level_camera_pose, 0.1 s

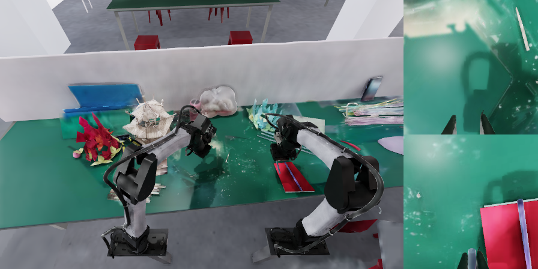R 344 737 447, 2 99 13, 100 -1 -4, 6. L -2 735 485, 24 94 25, 75 -2 -66, 20. Camera 825, -1 78 63, 100 1 0
R586684362502599513600499496006 L500684371524594525575498434020

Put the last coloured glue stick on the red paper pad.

R592686358498599513599501512001 L509687372520594527584498445020
